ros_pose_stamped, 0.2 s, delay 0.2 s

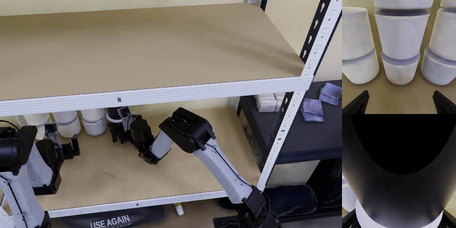R 473 85 46, 86 49 -11, 49 -87 0, 95. L 389 298 70, 97 -1 -24, -1 -100 0, 94. Camera -346 -19 880, 71 -9 -70, -13 -99 0
right_pose: {position: {x: 0.4733, y: 0.0847, z: 0.0465}, orientation: {x: -0.721, y: -0.191, z: -0.644, w: 0.170}}
right_gripper: {position: 0.0946}
left_pose: {position: {x: 0.3889, y: 0.2981, z: 0.0702}, orientation: {x: 0.787, y: -0.005, z: 0.617, w: 0.001}}
left_gripper: {position: 0.0944}

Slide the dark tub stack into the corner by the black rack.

right_pose: {position: {x: 0.4732, y: 0.0845, z: 0.0417}, orientation: {x: -0.726, y: -0.196, z: -0.637, w: 0.169}}
right_gripper: {position: 0.0939}
left_gripper: {position: 0.0946}
